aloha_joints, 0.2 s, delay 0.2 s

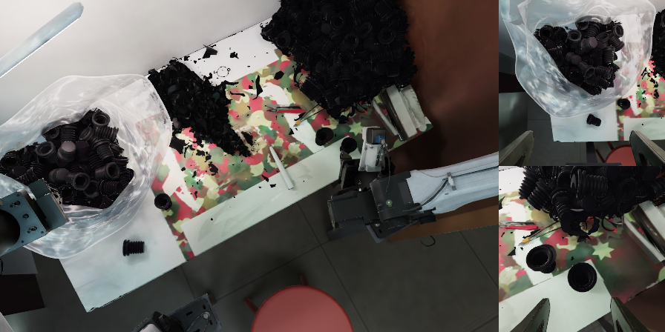R joints 73 66 27 -61 53 102, 161 -240 76, 74 -32 -60, -41 -91 -1, 58. L joints 13 77 99 -84 7 11, 273 356 305, 48 -1 -88, 0 -100 1, 92. Camera 51 91 798, 26 -13 -96, -45 -89 0
[0.229, 1.339, 1.722, -1.467, 0.117, 0.199, 1.00, 1.278, 1.151, 0.478, -1.059, 0.919, 1.787, 0.63]

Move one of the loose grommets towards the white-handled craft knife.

[0.229, 1.339, 1.722, -1.467, 0.117, 0.199, 1.00, 1.282, 1.165, 0.483, -1.061, 0.893, 1.788, 0.63]
